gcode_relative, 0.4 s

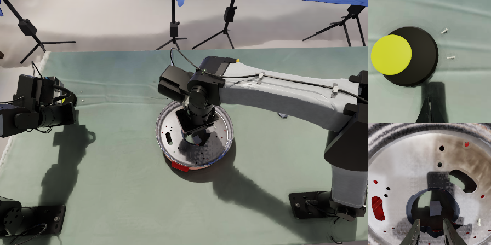R 232 -47 73, 7 2 -100, 35 -94 0, 32. L 323 373 21, 53 7 -85, 10 -99 -2, 4. Camera -9 12 589, 45 -5 -89, -5 -100 3

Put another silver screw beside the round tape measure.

T1 G91 G1 X1.9 Y-0.8 Z0.1 A-0.5 B0.3 C-0.1 S32.6
T2 G91 G1 X-0.2 Y0.6 Z0.1 A0.0 B0.0 C0.0 S0.0
